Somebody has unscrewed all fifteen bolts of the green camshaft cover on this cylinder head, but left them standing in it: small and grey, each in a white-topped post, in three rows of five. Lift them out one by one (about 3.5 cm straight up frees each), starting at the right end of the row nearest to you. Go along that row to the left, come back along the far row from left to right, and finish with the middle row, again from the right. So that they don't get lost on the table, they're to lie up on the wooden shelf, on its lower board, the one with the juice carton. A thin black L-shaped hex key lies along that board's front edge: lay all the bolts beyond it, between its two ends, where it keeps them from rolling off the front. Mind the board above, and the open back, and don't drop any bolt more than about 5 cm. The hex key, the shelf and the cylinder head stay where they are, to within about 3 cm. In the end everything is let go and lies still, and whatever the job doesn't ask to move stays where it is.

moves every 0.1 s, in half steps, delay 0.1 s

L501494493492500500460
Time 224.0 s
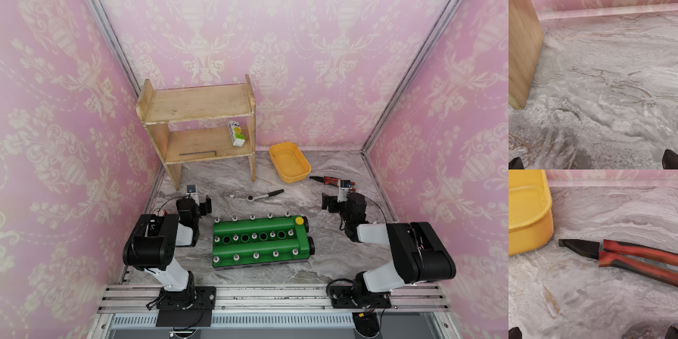C551 R588701378497545589600502503096 L433704376486539591599509511095

L500488486483498500460
L514460472476502499460
L525436463473506499474
L554424441467520496484
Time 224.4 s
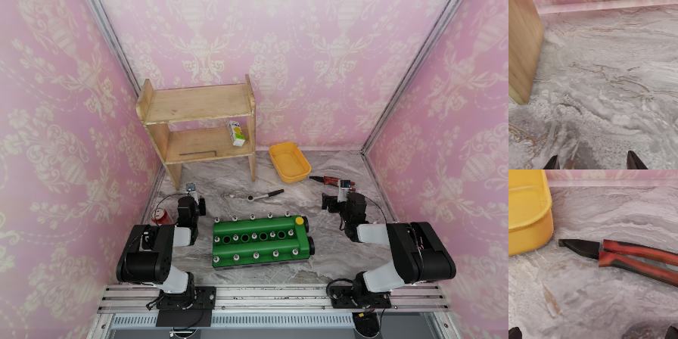C551 R588701378497545589600502503096 L434699374487543589599509510040

L579430421459532496500
L607444401453544496500
L626452391452552498500
L637470382448562502500
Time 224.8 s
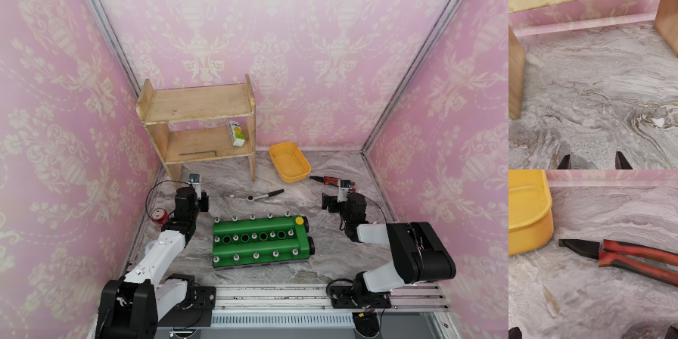C551 R588701378497545589600502503096 L450677365505551586599507489031

L638482381446566506500
L638492381446568512500
L638494381451572516500
L635500386454572522500
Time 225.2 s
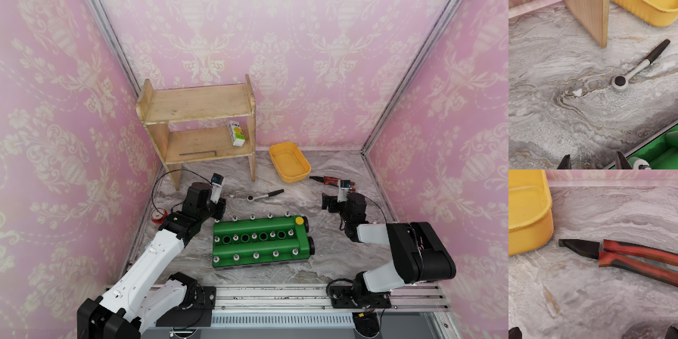C551 R588701378497545589600502503096 L475670350533567567588503453031

L633504389458572526500
L631508393462568530500
L630508395467566532500
L629514402472558532500
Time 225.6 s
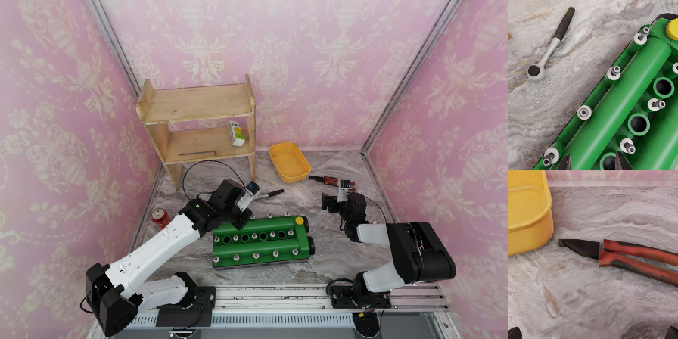C551 R588701378497545589600502503096 L497670337543580541567502426031

L626518408478552531500
L626522419486540526500
L625522432493530518500
L604534445496516510500
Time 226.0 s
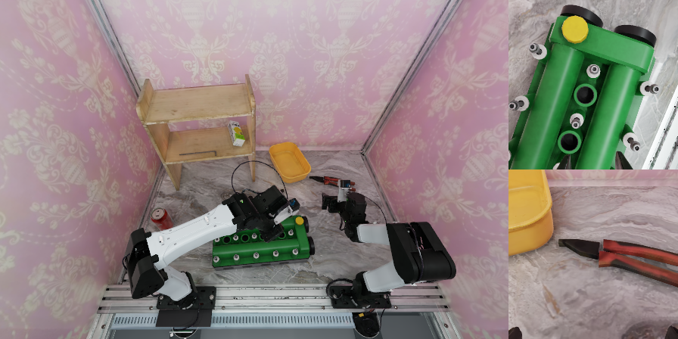C551 R588701378497545589600502503096 L522673323541589519542500409031

L586544455500506506500
L553542468501502501500
L538532478501504499500
L521516493
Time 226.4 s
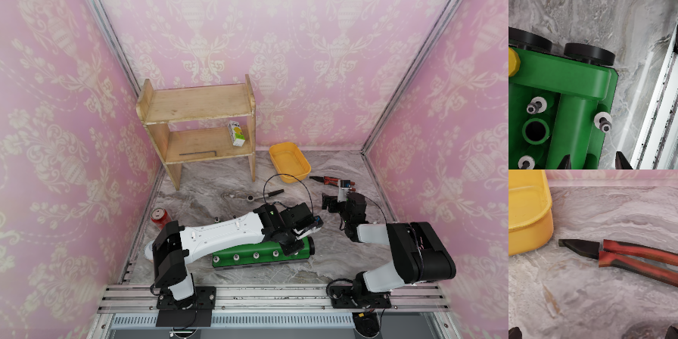C551 R588701378497545589600502503096 L535681314538591513533500406031

L508512497
L503512497
L499512496
L497512494
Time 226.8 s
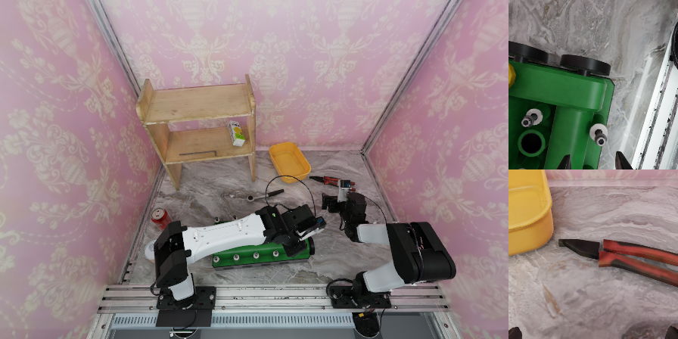C551 R588701378497545589600502503096 L537681314541590514533500406031

L497514494
L496512496
L496508499
L499504501
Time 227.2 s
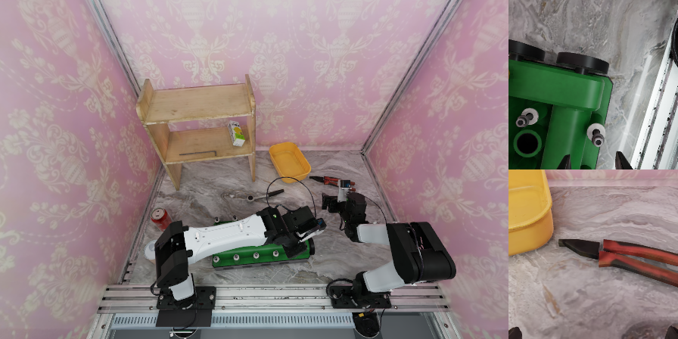C551 R588701378497545589600502503096 L537682314539591513533500406031

hold
hold
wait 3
L507512498501500496500
L515526496501502493500
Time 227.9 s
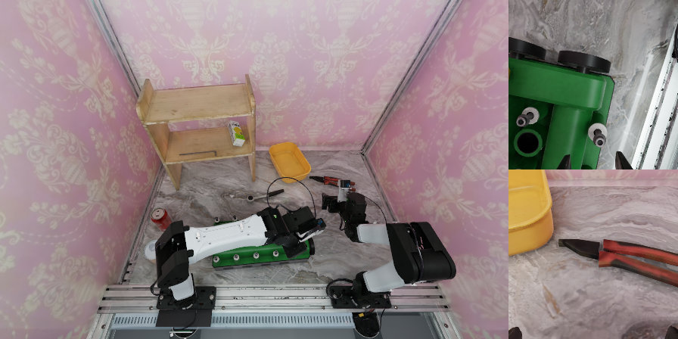C551 R588701378497545589600502503096 L537683314539591514533500406031

L515544496503502491500
L517550500501502490500
L509548503500500494500
L501542501500500500500
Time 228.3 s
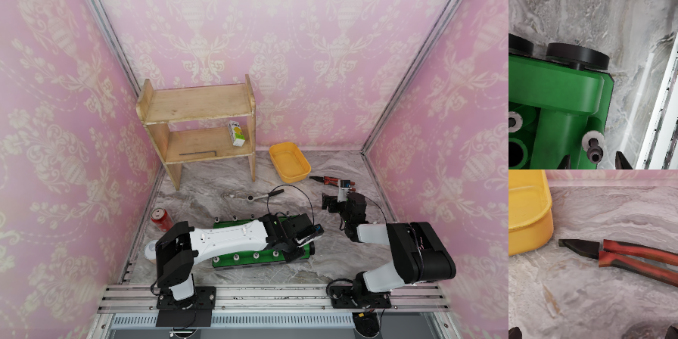C551 R588701378497545589600502503096 L537691313539591513532500405031

L503522503
L504508501
L506498503
L504496501
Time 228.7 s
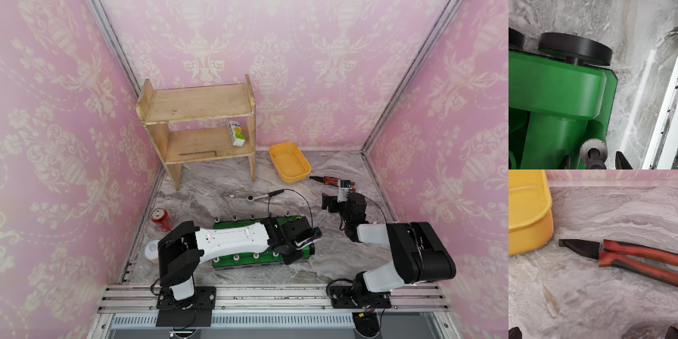C551 R588701378497545589600502503096 L537695313538591513532500405031

L503498503
hold
hold
hold
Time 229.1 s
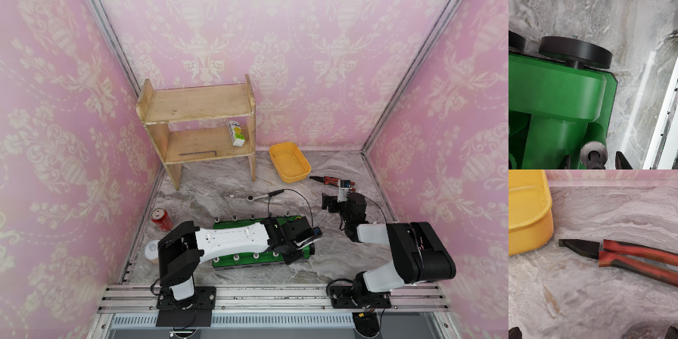C551 R588701378497545589600502503096 L537695313539591513532500405031

hold
hold
L500498500500500500470
L500498500500500500470
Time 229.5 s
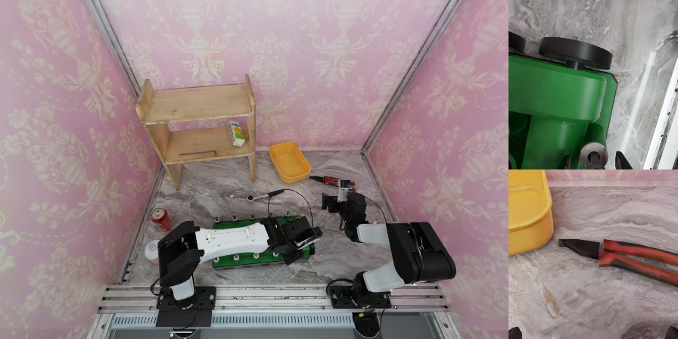C551 R588701378497545589600502503096 L537695313539591513532500405021

L491472497499500501488
L483444495499500504491
L479416499499496504491
L475394506500492503491
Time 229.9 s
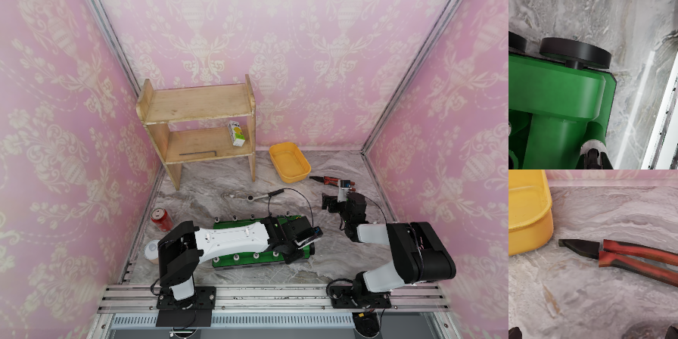C551 R588701378497545589600502503096 L537693313538591513532500405010

L455390518503484497491
L438394529506476491491
L407396552512462479491
L392392577518452467491
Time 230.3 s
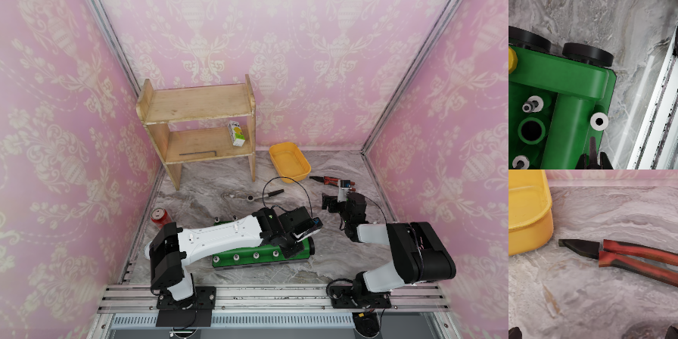C551 R588701378497545589600502503096 L533679315540590517538500408010

L366404590523442461491
L359412597529436459491
L353424600535432458491
L352428601539430460491
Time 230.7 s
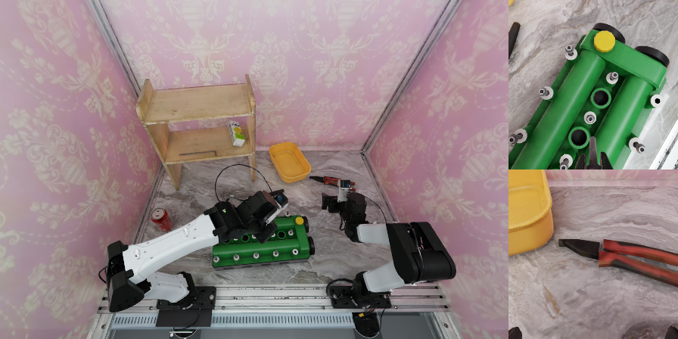C551 R588701378497545589600502503096 L510666327546579539564501423010

L352430604545430463491
L350428606550430465491
L350426606555432469491
L350424606559434474491
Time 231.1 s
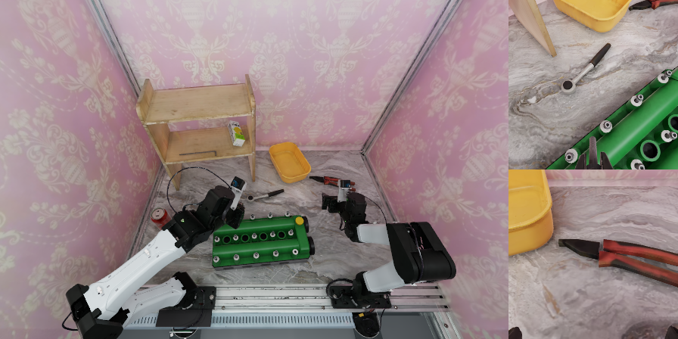C551 R588701378497545589600502503096 L484659342537562570588501453010

L355424607560440478491
L360422607562446485491
L369424604556452491491
L376424599554458496491
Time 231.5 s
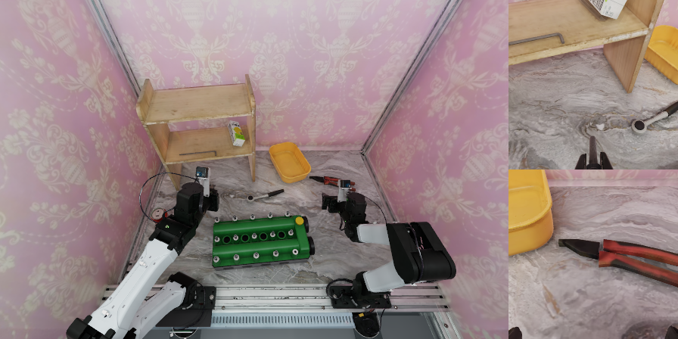C551 R588701378497545589600502503096 L458655358510541591599500489010

L394430592545468499491
L409438582538474501491
L439470563520484503491
L458498546506488503491
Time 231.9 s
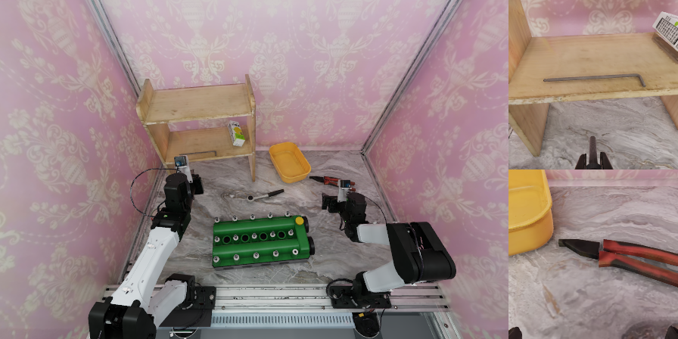C551 R588701378497545589600502503096 L439653372489529595599499512010

L481492526506496503491
L490476516509500503491
L494460509514502503491
L497460506514502503491
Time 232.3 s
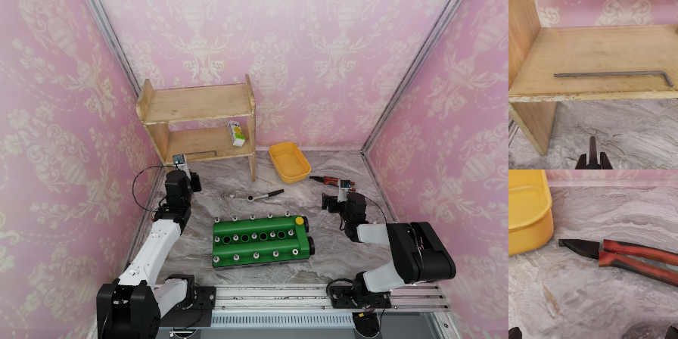C551 R588701378497545589600502503096 L436658376485532594599500516010

L497462506513502501491
L499464504511502503491
L499466504510502501491
L500470503509502503491
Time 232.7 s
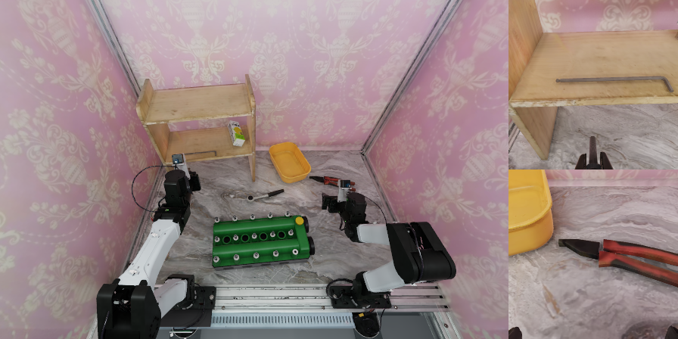C551 R588701378497545589600502503096 L435656376485530594599500516010

L500474503507500501491
L500484500
L500492500
hold
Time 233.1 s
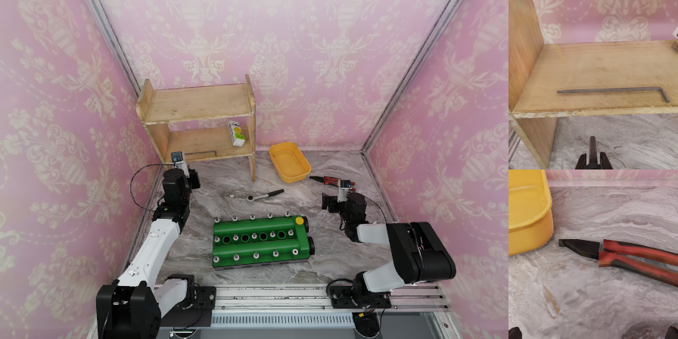C551 R588701378497545589600502503096 L435653377485527595599500515010

hold
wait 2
L497492520503506500491
L491484541506510500491
L477486575506508500491
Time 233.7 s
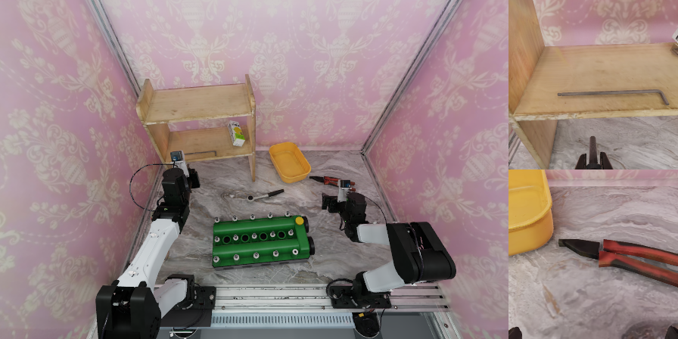C551 R588701378497545589600502503096 L435651378486525596599500515010

L472498598504506501491
L472514615500506500491
L472520621499504499491
L474524622497502500491
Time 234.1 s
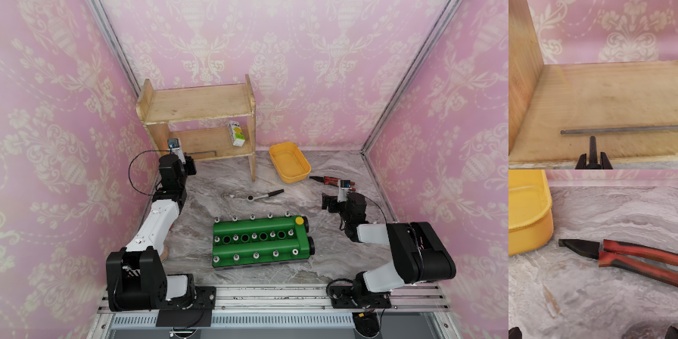C551 R588701378497545589600502503096 L429651396487524596599500514010

L476528622496500499491
L478536621493500499491
L478542621490500499491
L476544611490502499491
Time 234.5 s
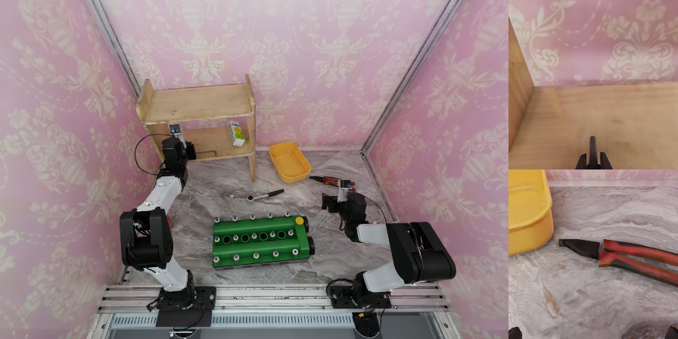C551 R588701378497545589600502503096 L425653417486524596599500514010

L477546601490502499491
L478544574492500500491
L480542555492500500491
L486542528492500500491
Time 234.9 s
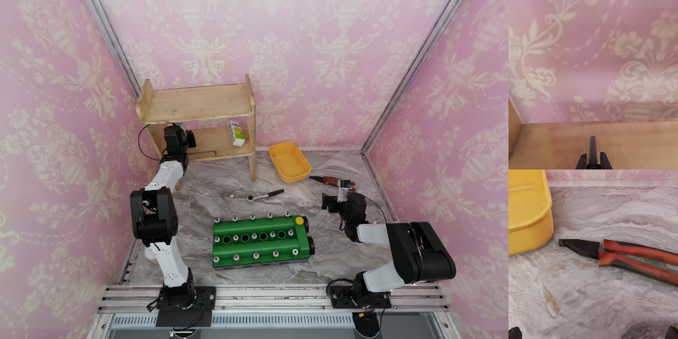C551 R588701378497545589600502503096 L423653430486523596599500514010

L490540516490500499491
L494542506490500499491
L494542506490500499491
L494544506490500499491
L494544506490500499491
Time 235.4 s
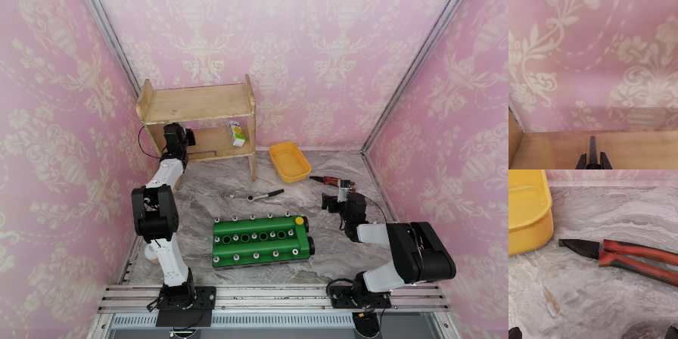C551 R588701378497545589600502503096 L422653432486522596599500514010

L496540504490500499491
L497530503493502499491
L500516500
L501506499
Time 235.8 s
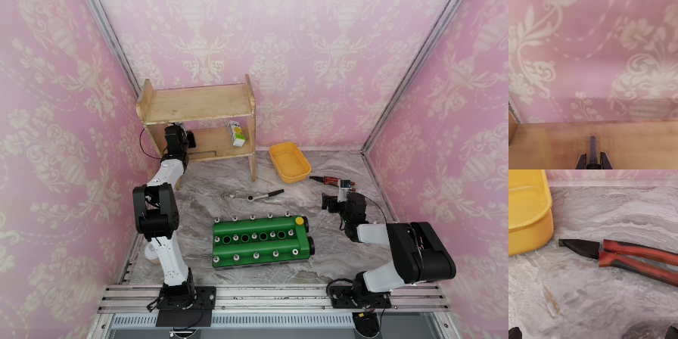C551 R588701378497545589600502503096 L421658433486526596599500514010

hold
hold
hold
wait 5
L500492497499500501521
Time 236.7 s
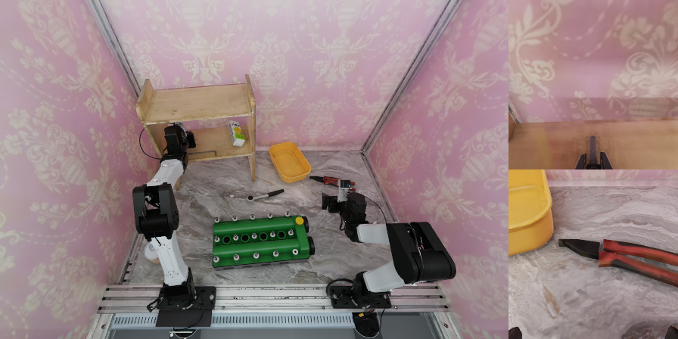C551 R588701378497545589600502503096 L421658433487526596599500514010

L500480500500500500521
L504466479503498500517
L506450459508498500500
L510442429513498501500
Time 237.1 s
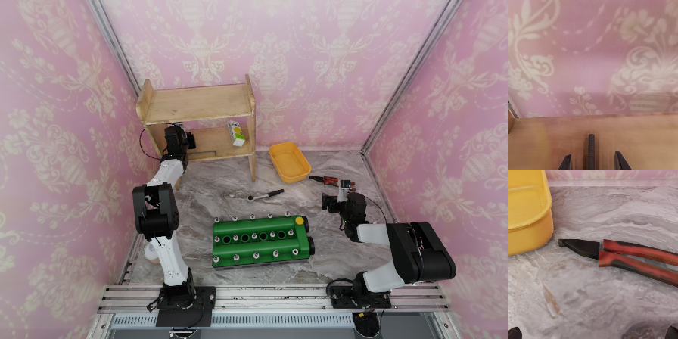C551 R588701378497545589600502503096 L421660431487529595599500514029

L514432405516498501500
L519434379516498501500
L525444362513498501500
L544478342500508500500
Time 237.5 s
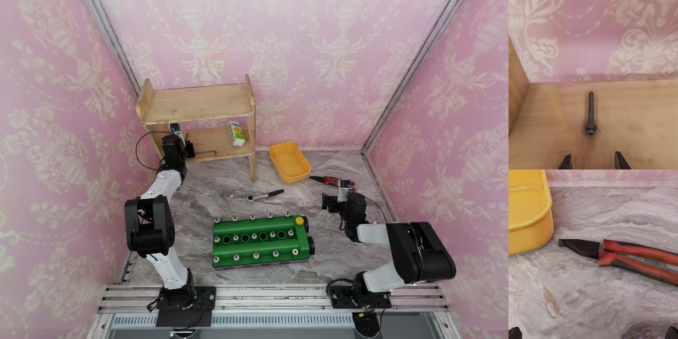C551 R588701378497545589600502503096 L423659416487530594599500514029

L563504335490520499500
L588524337479530499500
L605538340469538498500
L621532350463546501500
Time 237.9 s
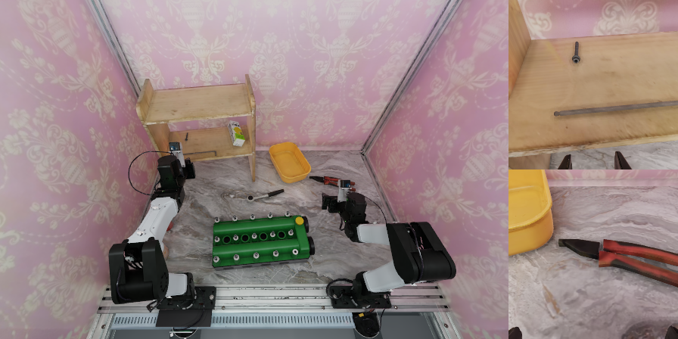C551 R588701378497545589600502503096 L431660389494535593600500506029

L626526352460552501500
L627526355456556505500
L627534355453558508500
L622540360449556515500
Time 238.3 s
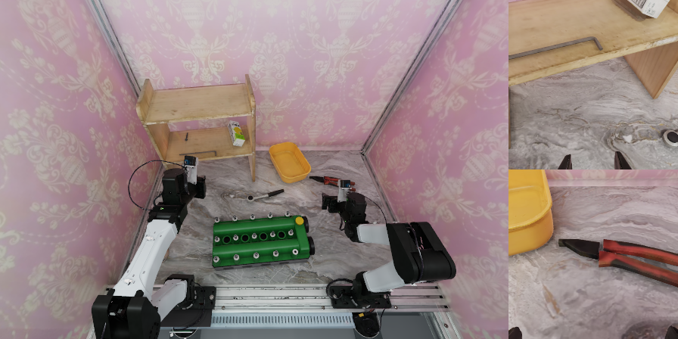C551 R588701378497545589600502503096 L453662365521552583597500476029

L617532365454554519500
L613522372459552522500
L607518375462550525500
L607518384466548526500
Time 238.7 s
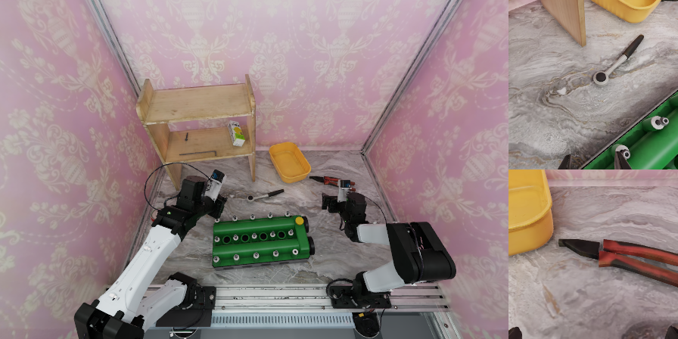C551 R588701378497545589600502503096 L473666348538568562586499448029

L610522389469548529500
L612530394474544530500
L613530398478542529500
L615532408486536523500
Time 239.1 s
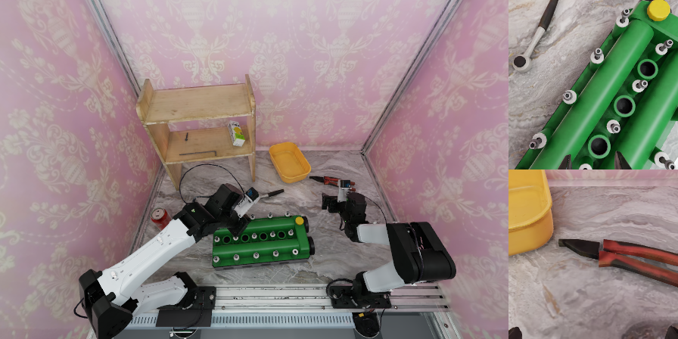C551 R588701378497545589600502503096 L498672328544584533560500420029

L618534416490532519500
L601552428493528513500
L587562439496526510500
L559564468499514501500
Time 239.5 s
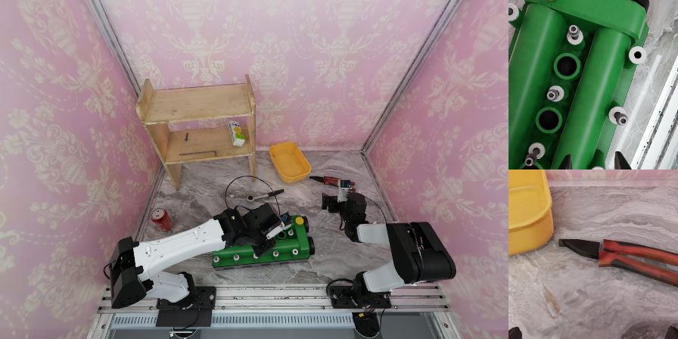C551 R588701378497545589600502503096 L514681315540590518542500409029

L539568485501506496500
L517560497500500497500
L508546497500500497500
L511520497
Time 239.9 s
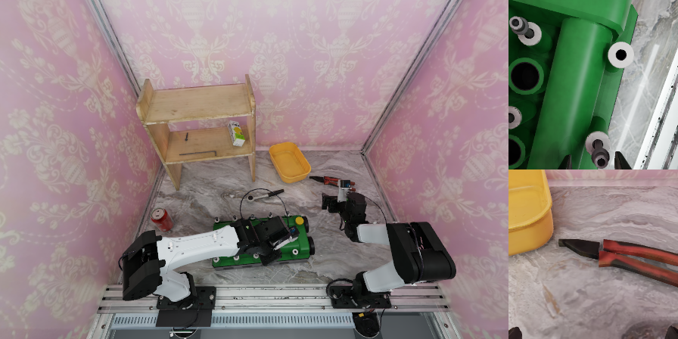C551 R588701378497545589600502503096 L518694312538591515537500407029

L510506498
L510498498
L506498497
L501500496
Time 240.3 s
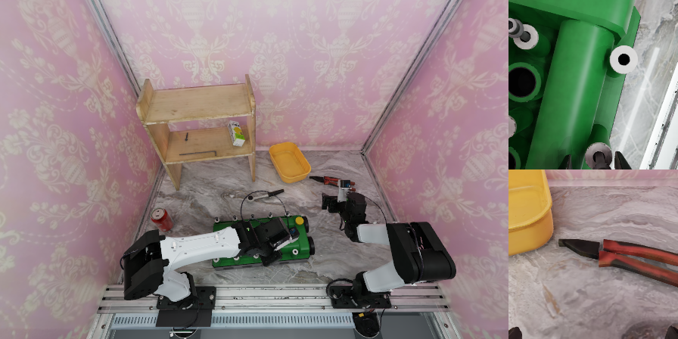C551 R588701378497545589600502503096 L519695312539591516537500407029

L501500496
L501500496
hold
hold
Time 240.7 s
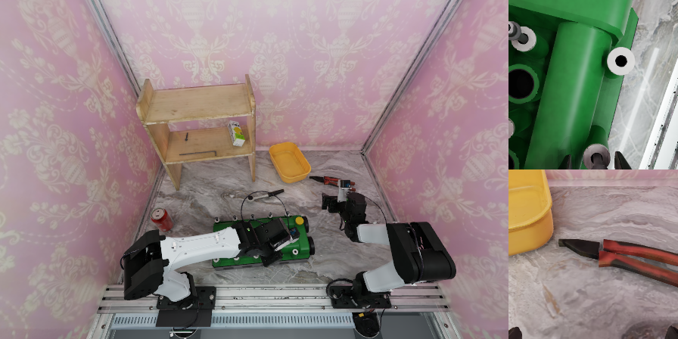C551 R588701378497545589600502503096 L520695312540590515536500407029

hold
hold
L499500499499498501470
L499500499499498501470
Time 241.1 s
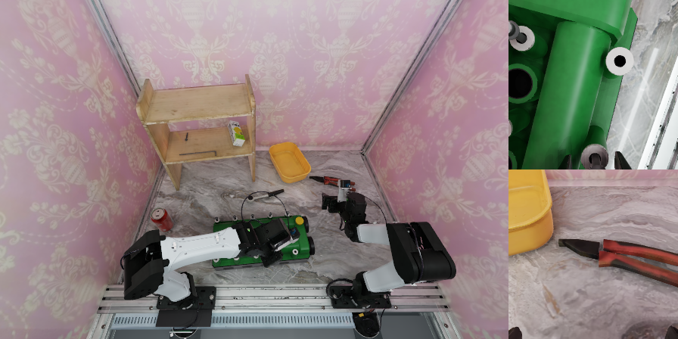C551 R588701378497545589600502503096 L520695311540591515537500407020

L499500499500500500489
L500500500501500501491
L500500500501500501491
L500500500501500501491
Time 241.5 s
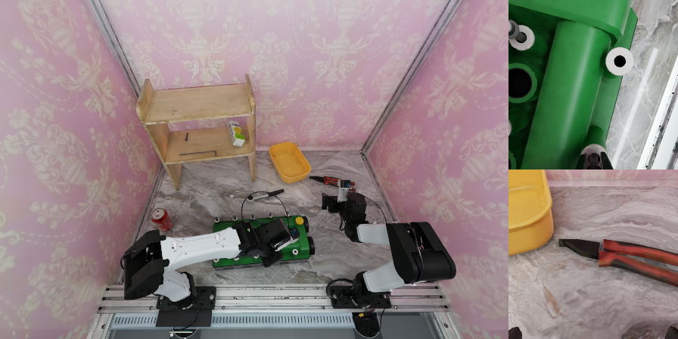C551 R588701378497545589600502503096 L520695311540591515537499407010

L491474497499500504491
L483450495497500506491
L480426497497496506491
L475414500499494504491
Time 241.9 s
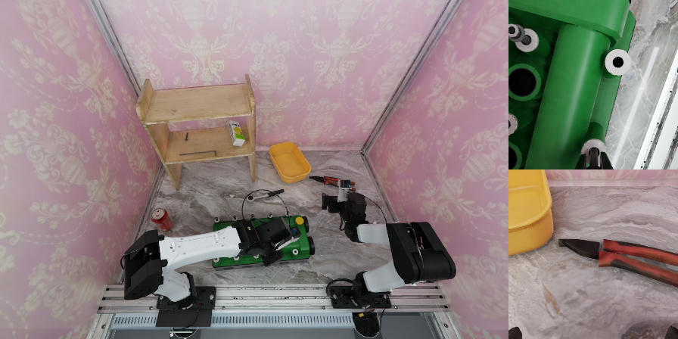C551 R588701378497545589600502503096 L520691311538591515538500407010

L462406513501488499491
L449402526506482491491
L427402555512470479491
L411400583519458469491
